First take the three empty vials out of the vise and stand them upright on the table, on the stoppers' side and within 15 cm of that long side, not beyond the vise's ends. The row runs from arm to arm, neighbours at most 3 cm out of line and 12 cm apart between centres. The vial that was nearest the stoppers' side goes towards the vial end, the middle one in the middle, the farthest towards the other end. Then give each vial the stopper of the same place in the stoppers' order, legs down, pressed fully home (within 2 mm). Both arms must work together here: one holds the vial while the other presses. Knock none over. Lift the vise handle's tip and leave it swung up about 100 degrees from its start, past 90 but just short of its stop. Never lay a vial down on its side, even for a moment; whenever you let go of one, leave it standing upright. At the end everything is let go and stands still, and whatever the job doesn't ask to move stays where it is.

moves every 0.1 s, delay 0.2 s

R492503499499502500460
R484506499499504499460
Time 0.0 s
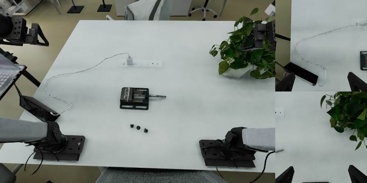C555 R603565340501589545600501497094 L407562349500587549600502495095

R472511498498505500462
R466513496498507500483
R472510496499509500491
R472511496499509500500
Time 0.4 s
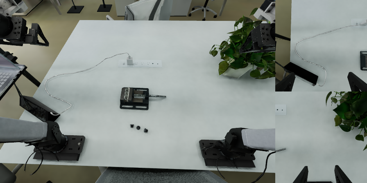C555 R594569340500591541600501498038 L407562349500587549600502495095

R471512497498509500500
R466515497497508500500
R478510498499508500500
R479513499498508500500
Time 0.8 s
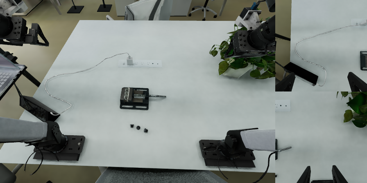C555 R581573338501592539600501497038 L407562349500587549600502495095

R475515499497507500500
R466518498496505500500
R473515499496504500500
R475515499496505500500
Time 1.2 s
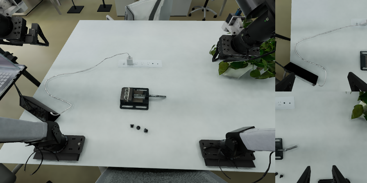C555 R571577337501593536600501495038 L407562349500587549600502495095

R473515498496505500500
R466518496496504499500
R473515497496504499500
R474515497496505499500
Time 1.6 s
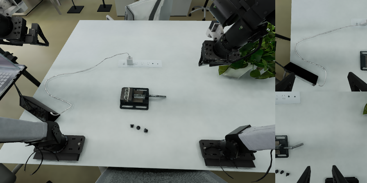C555 R561582336500595531600502495038 L407562349500587549600502495095

R473515497496505499500
R466516497496504499500
R473511498498503499500
R472509499498504500500
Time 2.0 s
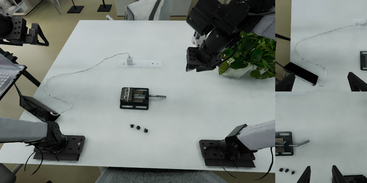C555 R550588334501597525600501495038 L407562349500587549600502495095

R470508499499504500500
R463511498497502500500
R472509498498502499500
R473510498497503499500
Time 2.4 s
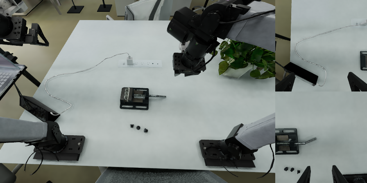C555 R540592333501598522600500495038 L407562349500587549600502495095

R470510496497503500500
R462512495496502500500
R472511494496502499500
R473511494495503499500
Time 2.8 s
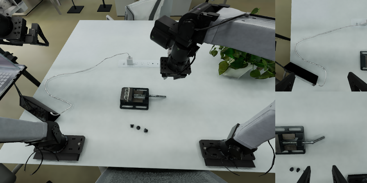C555 R531596333501598520600500494038 L407562349500587549600502495095

R471511494495503499500
R464513492494502499500
R461518489492501497500
R464520487491502496500
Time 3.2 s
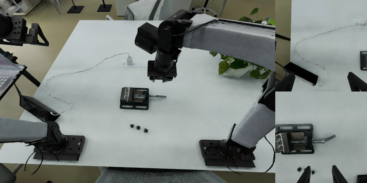C555 R518601333500599517600501494038 L407562349500587549600502495095

R466519488492502496500
R468519487492503496500
R469519486491502495500
R471519486491502494500
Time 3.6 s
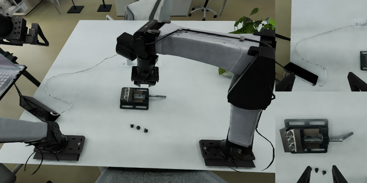C555 R504607331501599511600500494038 L407562349500587549600502495095

R475519490493502496500
R481518492495502497500
R485514494496501498500
R487511496498501498500
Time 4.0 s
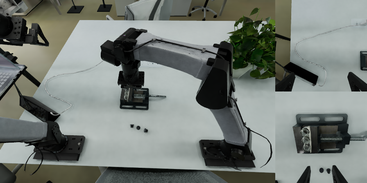C555 R492614330501600506600500494038 L407562349500587549600502495095

R492509495498501498500
R496510495498501497500
R497510497498500497500
R496510499498500497500
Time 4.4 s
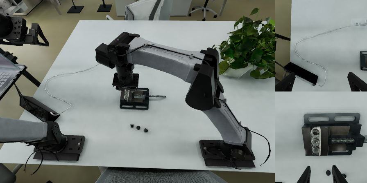C555 R487616331499600506600502494038 L407562349500587549600502495095

R497510498498500496500
R498510497498500496500
R500510496498500496500
R500510496498500496500
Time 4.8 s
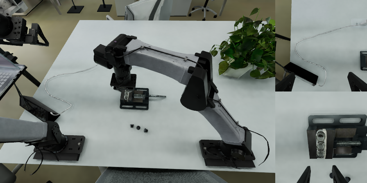C555 R484617332497600507600503494038 L407562349500587549600502495095

R502508496498500496500
R503507495498500496500
R505506494498500495500
R505505494498500496500
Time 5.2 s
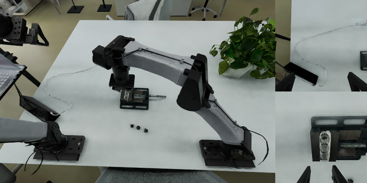C555 R483619333497600507600504494038 L407562349500587549600502495095

R505505494498500496500
R506506494498500495500
R505505494498500496500
R504504496498500497500
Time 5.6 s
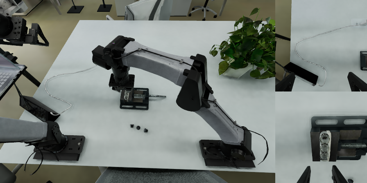C555 R483619333497600507600503494038 L407562349500587549600502495095

R503501499
hold
hold
hold
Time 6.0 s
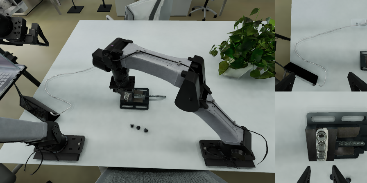C555 R484620331501600505600499494038 L407562349500587549600502495095

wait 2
R496505503501500502500
R493509506502500504500
R493509506502500504500
R495509504502500503500
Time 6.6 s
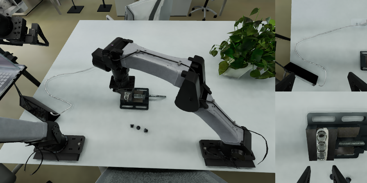C555 R483621331500600505600500494038 L407562349500587549600502495095

R495503503502499503500
R498503501
R499500501
R501499500501500502500
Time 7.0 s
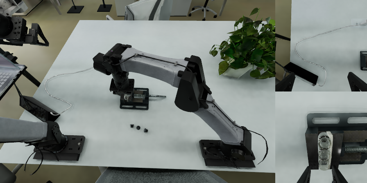C555 R483626332500600505600500494038 L407562349500587549600502495095

R501495501501500502500
R502496500
R503497499501500501500
R503497499
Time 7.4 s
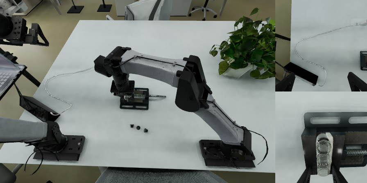C555 R483628331501600505600499494038 L407562349500587549600502495095

R503497499
R503497499
R503497499
R503497499
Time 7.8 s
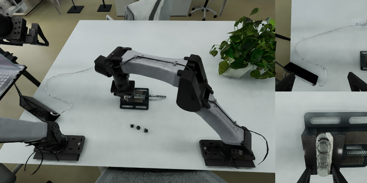C555 R483628331501600505600500494038 L407562349500587549600502495095

R503497499
R503497499
R502497499
R502497500
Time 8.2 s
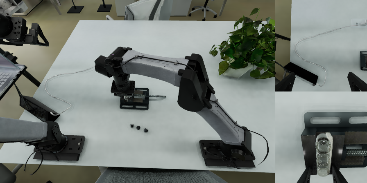C555 R484628331500600505600500494038 L407562349500587549600502495095

R502497500
R502497500
R501497500
R501497500
R500497500
R499497501
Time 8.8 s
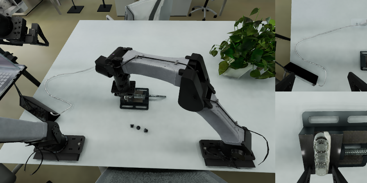C555 R484628331501600505600499494038 L407562349500587549600502495095

R498498501
R498498502
R498498502
R498498502
R498498501
R498498501
R498498501
R498498501
R498498501
R498499501
R498500501
R498500501
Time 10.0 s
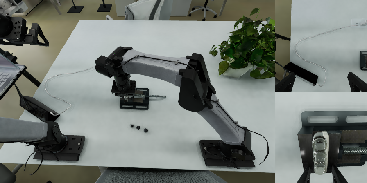C555 R485628331501600505600499494038 L407562349500587549600502495095

hold
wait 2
R500500500500500500472
R500500500500500500472
R500500501500500500485
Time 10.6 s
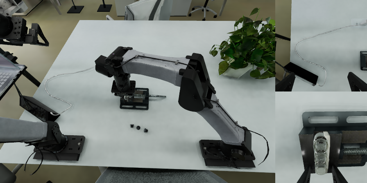C555 R484628331501600505600500494025 L407562349500587549600502495095

R500500500500500499492
R500500500500499499492
R500500500500500500493
R503497500499500498490
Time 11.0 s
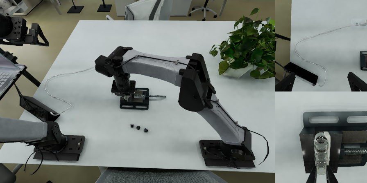C555 R484627331500600505600500494018 L407562349500587549600502495095

R505494498498500497490
R506490497498499497490
R507494496497499496490
R503492492498500498490
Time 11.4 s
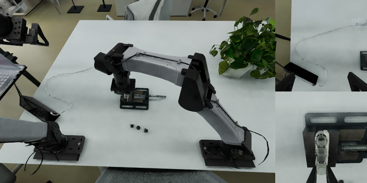C555 R484623331500600506600501494018 L407562349500587549600502495095

R498487488499501500490
R495495474498501498490
R492499462498502497490
R492503461497501496490
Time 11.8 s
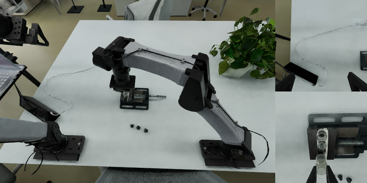C555 R484618331498600507600502493018 L407562349500587549600502495095

R486508462499501499490
R483513468500502502490
R487513478500502502490
R490519487500502503490
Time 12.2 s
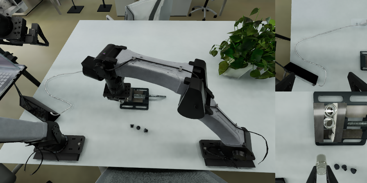C555 R478619318499600506600501495018 L407562349500587549600502495095

R491522493501501503490
R494520495
R494520496
R496518496
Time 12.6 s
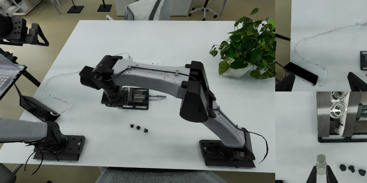C555 R477625315498600507600502493018 L407562349500587549600502495095

R499520495499499500490
R500516496
R500511496
R504512494499499498490
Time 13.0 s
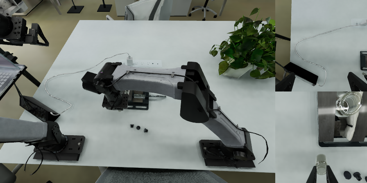C555 R476629315497600507600503493018 L407562349500587549600502495095

R506511493498499497490
R506509494498499497490
R507512493498499497490
R508512493498499496490
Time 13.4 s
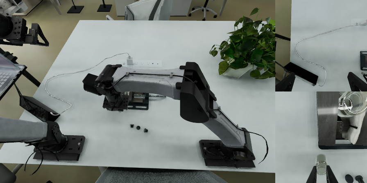C555 R476631315498600507600503493018 L407562349500587549600502495095

R507510493498499497490
R504506494
R504507494
R504506494
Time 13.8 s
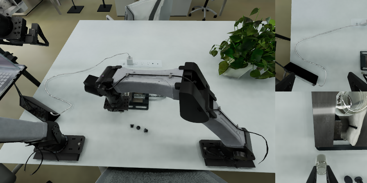C555 R477633314499600506600501493018 L407562349500587549600502495095

R504506494
R503504495
R501501496
R500500497
R500500498
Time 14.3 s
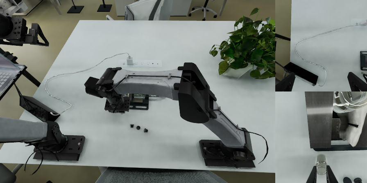C555 R478634313501600506600500494018 L407562349500587549600502495095

hold
hold
hold
R501500499500500500521
R501500500500500500521
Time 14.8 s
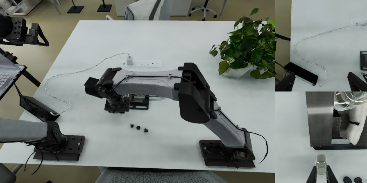C555 R478634313501600505600500494018 L407562349500587549600502495095

R500500500500500500515
hold
R499499501
hold
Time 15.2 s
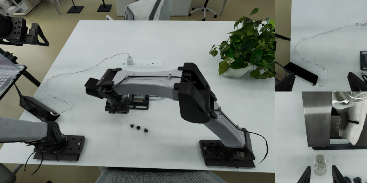C555 R479635313501600505600499494038 L407562349500587549600502495095

R501494500500500499500
R503490499
R506479500499500497500
R509470500499500496500
R511468514500499496500
R516475526502499496500
R518485530502498495500
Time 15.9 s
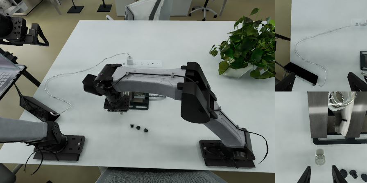C555 R478627313501600505600500494038 L407562349500587549600502495095

R520493538503498494500
R517495538503498495500
R514500535503498495500
R513508529502498493500
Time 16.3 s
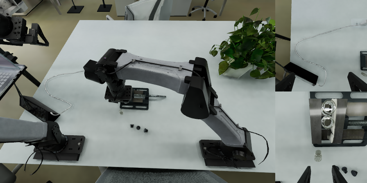C555 R481618322499600508600502495038 L407562349500587549600502495095

R512515521501498492500
R511520518500498492500
R510520516500499494500
R507518517501500495500
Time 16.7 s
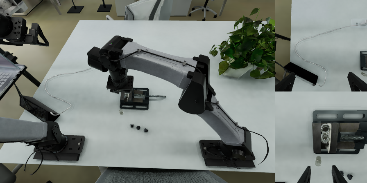C555 R483616329499599510600502496038 L407562349500587549600502495095

R506517518501501496500
R504517518502501497500
R503518517502501497500
R503518518502501497500
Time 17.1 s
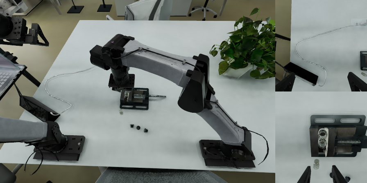C555 R484616332499599510600502495038 L407562349500587549600502495095

R503518515501501497500
R503518513501500496500
R502518511501500496500
R502519509501500496500
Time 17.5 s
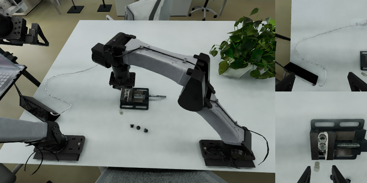C555 R484616334498599511600503494038 L407562349500587549600502495095

R503519508500500496500
R503519508500500496500
R503518507500500496500
R503513505500500497500
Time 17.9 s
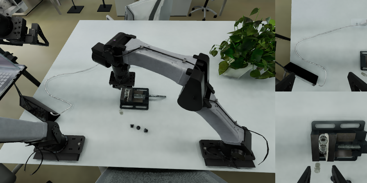C555 R484617335498599512600502495038 L407562349500587549600502495095

R501504503
hold
R500497500
R500498499
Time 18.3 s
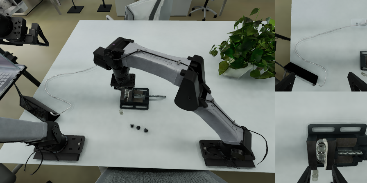C555 R484621336501599512600499495038 L407562349500587549600502495095

R500498499
R500498499
R500498499
R500498499
R500498499
R500498499
R500498499
R500498499
R500498499
R500498499
R500498499
hold
R500498499
R500498500
R496503503501500502500
R494507505502500503500
R493508505502500503500
R496509504502500503500
R496505504502500503500
R498506503
